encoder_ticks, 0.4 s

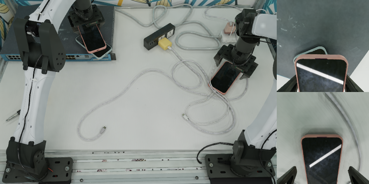R joints -7 107 70 -48 3 33, 349 -357 38, 7 -6 -100, -65 -76 0, 92. L joints -15 147 149 -82 -6 -37, 513 186 100, 18 6 -98, 39 -92 1, 74. Camera -141 2 714, 51 -1 -86, -2 -100 -1
1971,3264,2848,1505,2082,2428,92,1873,3716,3740,1118,1976,1623,74

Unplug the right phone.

1972,3299,2826,1550,2077,2428,93,1874,3716,3677,1163,1975,1631,63
